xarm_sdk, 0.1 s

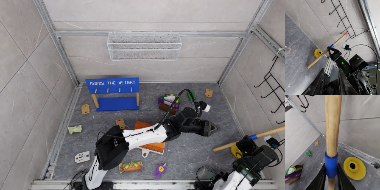R 191 -470 171, 80 -49 -35, -60 -63 -49, 22. L 209 -274 259, 5 -97 -22, -59 -21 78, 31. Camera -121 65 891, 64 -1 -77, -1 -100 1
right.set_servo_cartesian([191.4, -469.9, 170.6, -126.0, -52.9, -91.5])
right.set_gripper_position(201)
left.set_servo_cartesian([208.7, -274.2, 258.9, 105.8, -35.6, -6.6])
left.set_gripper_position(287)

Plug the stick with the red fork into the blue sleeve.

right.set_servo_cartesian([189.9, -465.3, 182.4, -125.5, -53.4, -92.4])
right.set_gripper_position(0)
left.set_servo_cartesian([208.7, -274.2, 258.7, 106.0, -35.6, -6.6])
